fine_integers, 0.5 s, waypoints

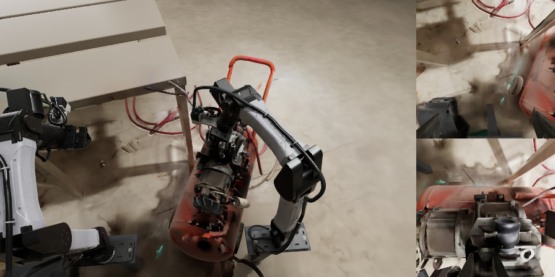R 319 -97 672, 12 32 -94, 93 -36 0, 17. L 274 350 763, 46 -1 -89, 0 -100 1, 92. Camera -150 -43 1363, 56 -4 -83, -6 -100 0
31868,-9705,67157,-24045,-16516,-4201,1742,27369,34998,76335,30442,-46,7490,9180

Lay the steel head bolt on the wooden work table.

32077,-9797,66010,-24142,-16473,-3775,1672,27375,34999,76344,30440,-47,7498,9180
